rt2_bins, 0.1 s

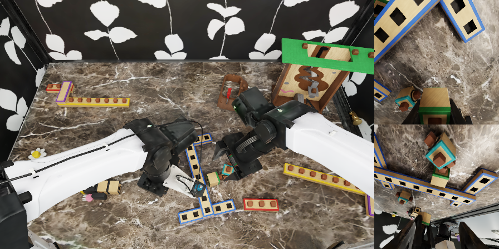R 239 -80 120, -8 48 -87, -89 -43 -15, 57. L 213 76 81, 3 0 -100, -91 41 -2, 31. Camera 1 5 712, 53 1 -85, 0 -100 -1

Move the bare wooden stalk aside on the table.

0 129 128 126 126 130 125 97 128 128 128 128 128 128 255
